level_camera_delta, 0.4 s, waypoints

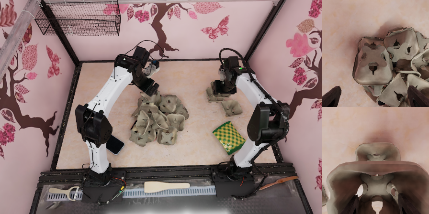R 320 789 541, -1 95 31, 100 0 2, 53. L -64 715 513, 24 93 26, 77 -2 -64, 92. Camera 917, 0 87 49, 100 0 0

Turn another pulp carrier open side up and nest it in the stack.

R501513483491500499513 L500500500500500500501
